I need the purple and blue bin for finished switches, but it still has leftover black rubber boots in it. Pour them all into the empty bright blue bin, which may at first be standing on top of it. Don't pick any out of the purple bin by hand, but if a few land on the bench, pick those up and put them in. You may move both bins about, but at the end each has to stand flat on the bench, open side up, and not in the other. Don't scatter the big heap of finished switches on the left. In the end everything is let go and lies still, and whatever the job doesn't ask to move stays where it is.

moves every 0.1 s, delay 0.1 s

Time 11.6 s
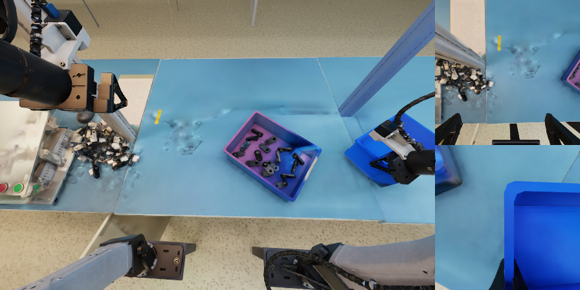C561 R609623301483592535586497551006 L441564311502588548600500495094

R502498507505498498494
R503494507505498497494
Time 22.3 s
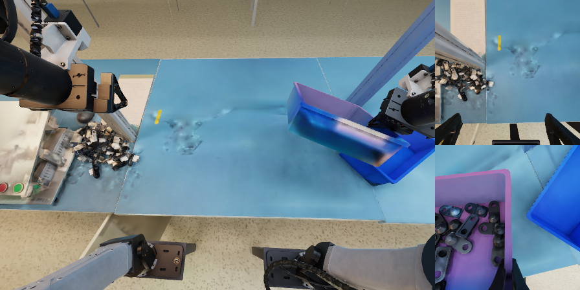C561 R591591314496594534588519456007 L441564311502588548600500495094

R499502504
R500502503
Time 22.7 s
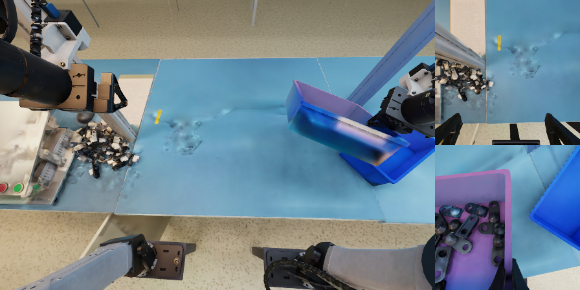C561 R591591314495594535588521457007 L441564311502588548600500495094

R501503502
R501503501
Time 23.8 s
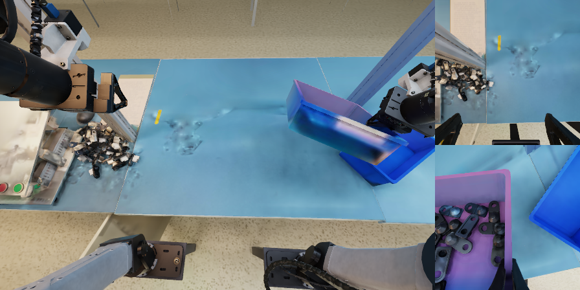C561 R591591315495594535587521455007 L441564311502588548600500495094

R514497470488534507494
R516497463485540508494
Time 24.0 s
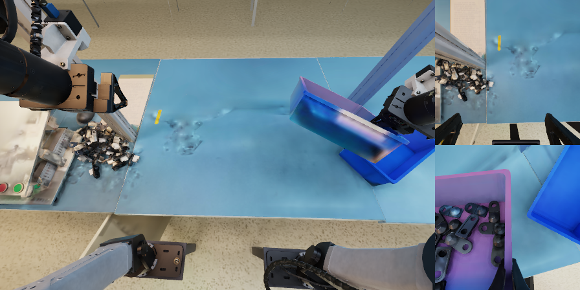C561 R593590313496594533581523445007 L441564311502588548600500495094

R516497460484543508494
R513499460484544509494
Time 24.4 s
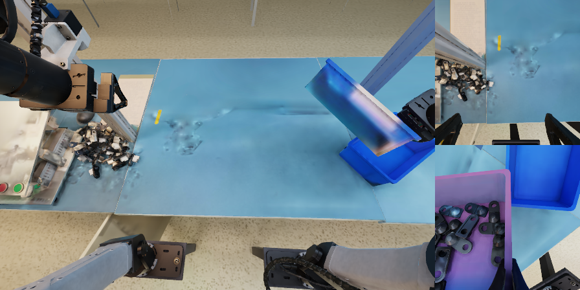C561 R598588304498597524550522416007 L441564311502588548600500495094

R508501467486543511494
R506502474488542513494
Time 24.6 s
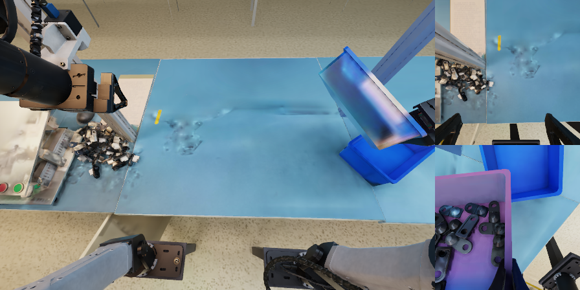C561 R599588300497598519530519407007 L441564311502588548600500495094

R505502480490541514494
R505502490494539516494
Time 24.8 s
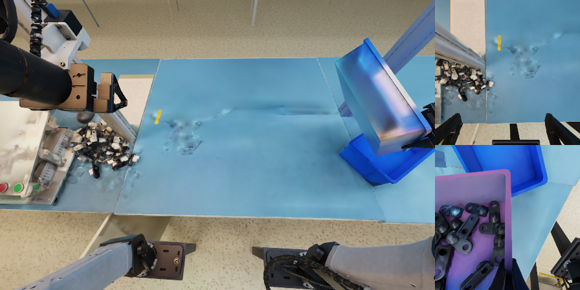C561 R601588297494599516509516402007 L441564311502588548600500495093

R504503498498538518494
R503502506502535520494
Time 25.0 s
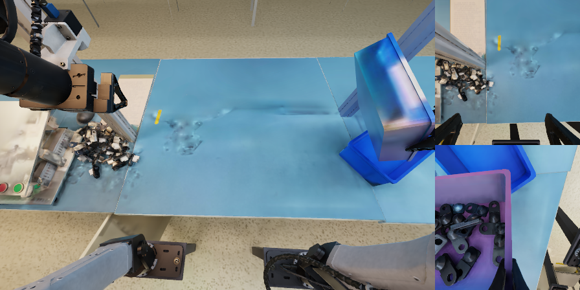C561 R603589296489598516483514402007 L441564311502588548600500495093

R503502511504533522494
R503501514506530523494
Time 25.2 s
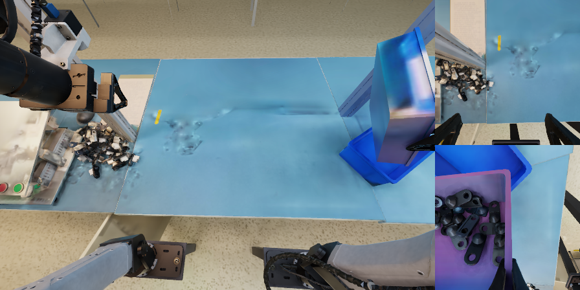C561 R604589298484597519469514406007 L441564311502588548600500495093

R503501515507527524494
R503499516508524524494
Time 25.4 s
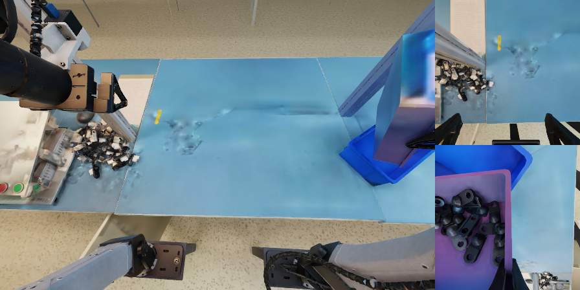C561 R606590300477594526453512413007 L441564311502588548600500495093

R504498517509523524494
R504495519510520523494
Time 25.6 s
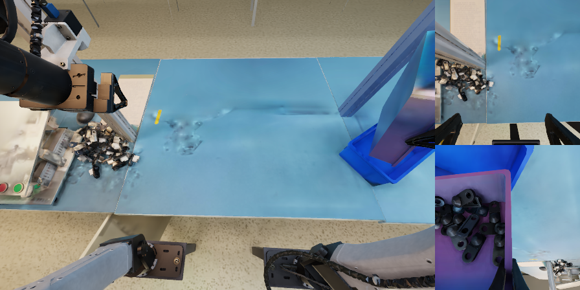C561 R608591303469589534437508422007 L441564311502588548600500495093

R504494520511519523494
R504492519513517522494
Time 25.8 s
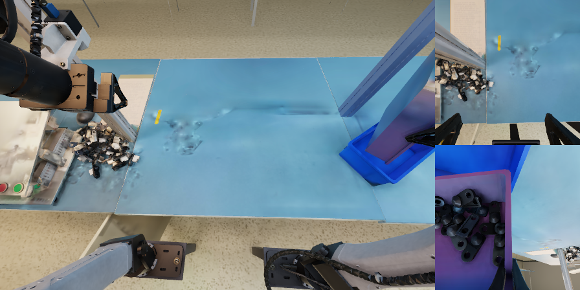C561 R609591306464583542429504430007 L441564311502588548600500495093

R504491517515515521494
R504491511517513520494
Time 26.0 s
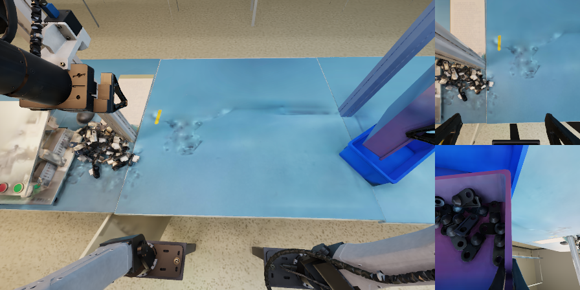C561 R610590308461579548424501436007 L441564311502588548600500495093

R504493506518512520494
R503498500520510520494
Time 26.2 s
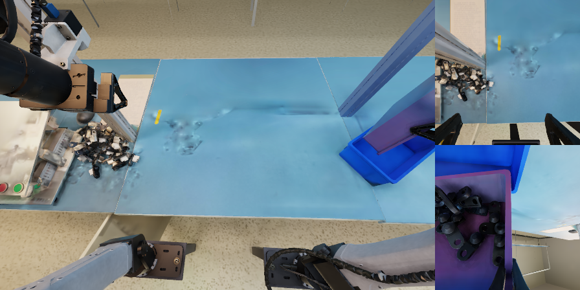C561 R612589309459571557419500442007 L441564311502588548600500495093

R503500496522509519494
R503501494524509517494
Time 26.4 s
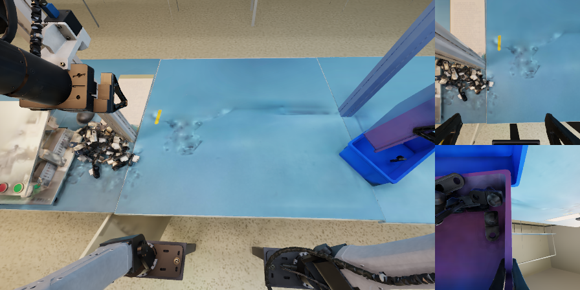C561 R614589308457562565415496448007 L441564311502588548600500495093

R502500493526508514494
R501500493528508512494
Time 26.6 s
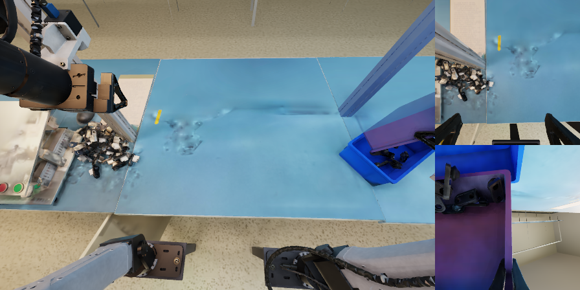C561 R615591307456552573412492453007 L441564311502588548600500495093

R500499492529509510494
R499500492528510508494
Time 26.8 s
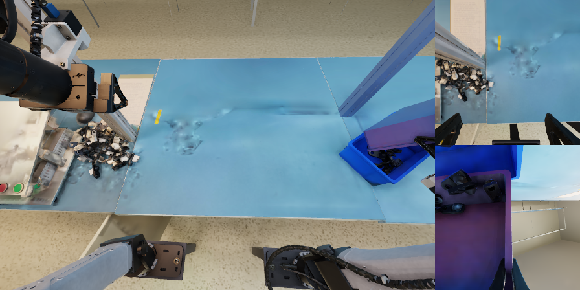C561 R615592305457541581410490457007 L441564311502588548600500495093

R499500492526511507494
R498499493521509505494
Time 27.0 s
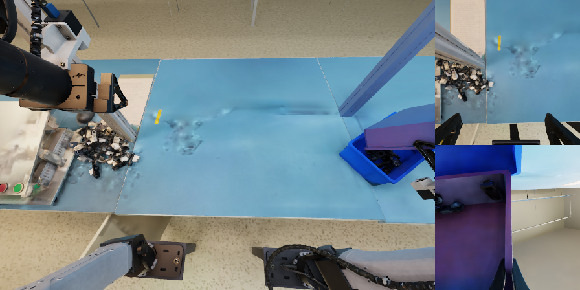C561 R616594303460529587409488461007 L441564311502588548600500495093

R498496495517507503494
R498493497513504500494
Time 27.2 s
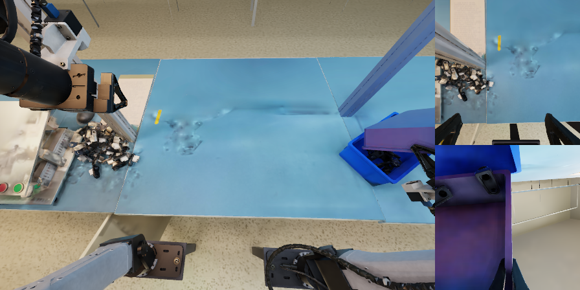C561 R616595302463521591407488465007 L441564311502588548600500495093

R497495499509503500494
R495497499506502501494
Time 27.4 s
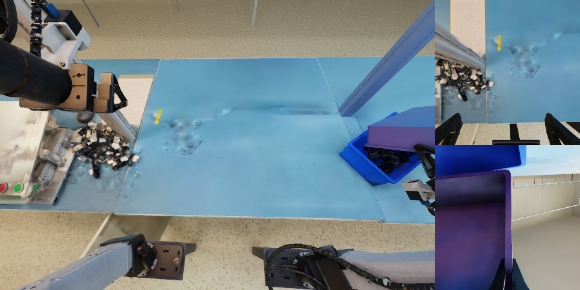C561 R616594302465516592406491466007 L441564311502588548600500495093

R494500498504501502494
R494498498503501503494
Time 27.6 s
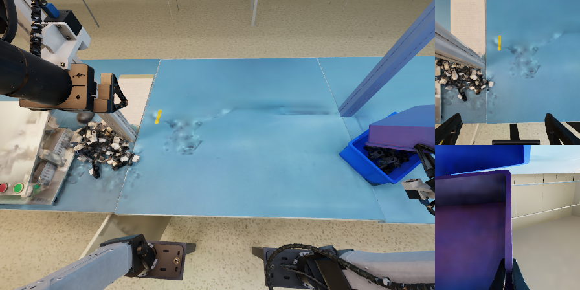C561 R616594302465515593406492466007 L441564311502588548600500495093

R494498498503501503494
R495499498502501503494
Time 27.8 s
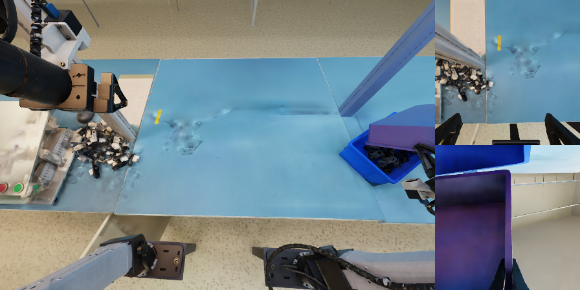C561 R616594302465514593406493466007 L441564311502588548600500495093

R496499498
R498499499
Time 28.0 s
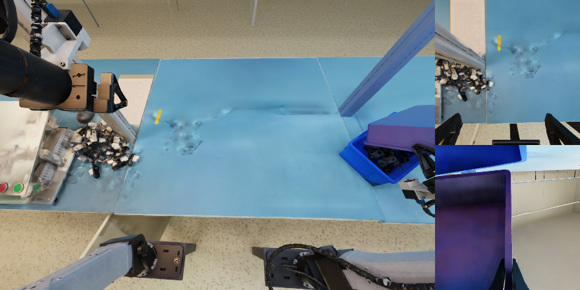C561 R615594302466512593406491467007 L441564311502588548600500495093

hold
hold
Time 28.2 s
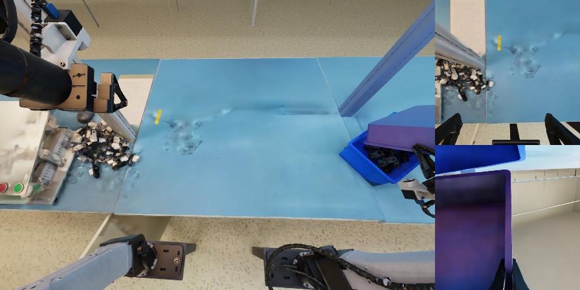C561 R615594301466511593406491467007 L441564311502588548600500495093

hold
hold
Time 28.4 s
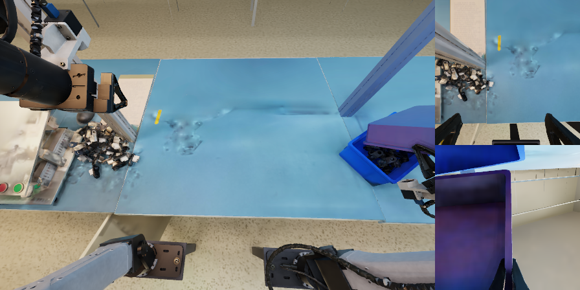C561 R615594301466511593406490467007 L441564311502588548600500495093

hold
R500495501505499485494
R500492501511497471494
R499485502515496459494
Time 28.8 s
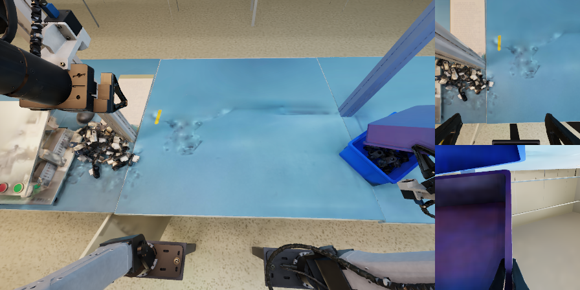C561 R615594301466511593406495466007 L441564311502588548600500495093

R498477504518495453494
R496472505519495450494
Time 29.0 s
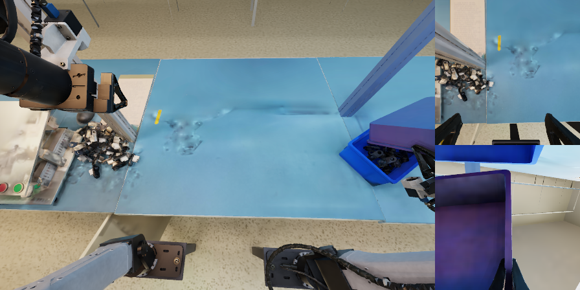C561 R615594301466511593407513465007 L441564311502588548600500495093

R495470506519495448494
R494471507519494448494
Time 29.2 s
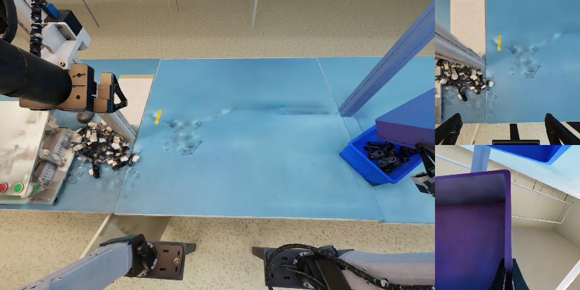C561 R614589301467511594416542466007 L441564311502588548600500495093

R491475509518492448494
R488482511517490449494
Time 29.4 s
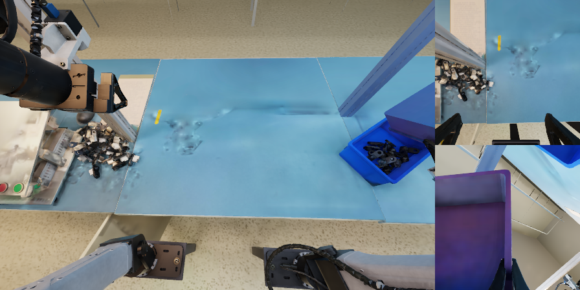C561 R613586301467511594426559468007 L441564311502588548600500495093

R486485513515489449494
R484486514515488448494
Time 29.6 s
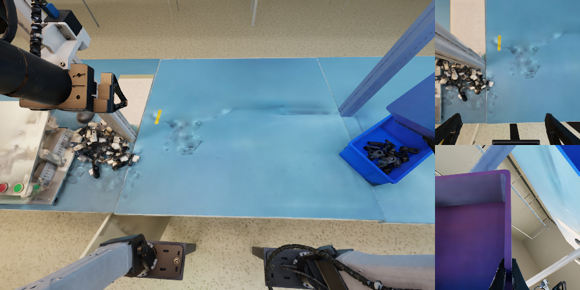C561 R612584303465511593442576470007 L441564311502588548600500495093

R482487515514486447494
R480493516512485448494
